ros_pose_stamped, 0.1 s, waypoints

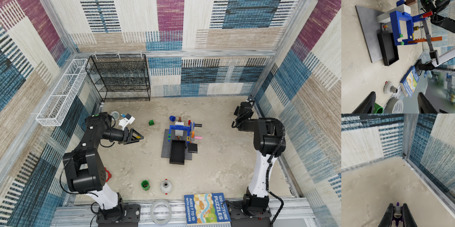R 569 -446 75, 79 -47 -38, -52 -85 -2, 13. L 297 207 195, 6 -85 -52, -25 -52 82, 56. Camera -112 48 915, 62 0 -79, -3 -100 -2
right_pose: {position: {x: 0.5693, y: -0.4464, z: 0.0749}, orientation: {x: 0.800, y: -0.230, z: 0.536, w: 0.143}}
right_gripper: {position: 0.0128}
left_pose: {position: {x: 0.2974, y: 0.2075, z: 0.1950}, orientation: {x: 0.866, y: -0.097, z: 0.089, w: 0.481}}
left_gripper: {position: 0.0563}

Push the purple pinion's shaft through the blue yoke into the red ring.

right_pose: {position: {x: 0.5692, y: -0.4461, z: 0.0754}, orientation: {x: 0.800, y: -0.231, z: 0.534, w: 0.145}}
right_gripper: {position: 0.0188}
left_pose: {position: {x: 0.2975, y: 0.2075, z: 0.1948}, orientation: {x: 0.867, y: -0.100, z: 0.088, w: 0.479}}
left_gripper: {position: 0.0560}
